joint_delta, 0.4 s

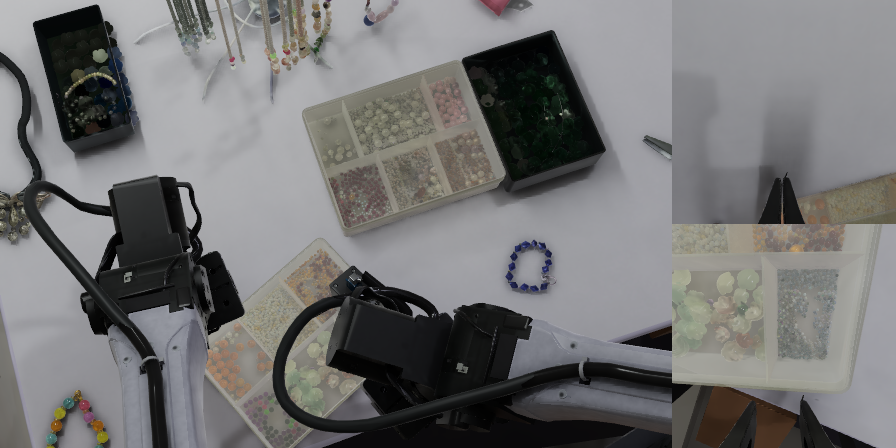R joints 43 89 51 -42 -1 33, 208 -30 38, 12 14 -98, 19 -98 -11, 28. L joints -18 113 78 -47 1 -11, 375 109 28, 14 -6 -99, -11 -99 4, 0. Camera 163 70 1007, 21 -12 -97, -51 -86 0

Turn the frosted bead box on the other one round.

R504508491503517506489
